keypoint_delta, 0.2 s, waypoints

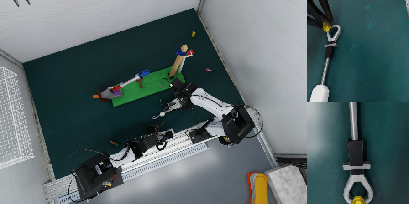R 157 1055 251, -3 100 0, -37 -1 93, 18. L 58 1046 121, 63 52 58, 42 40 -82, 51. Camera 1093, 0 97 25, 100 0 0

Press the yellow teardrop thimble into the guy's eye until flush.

R497511500497499518510499485 L499500500504500496500496503
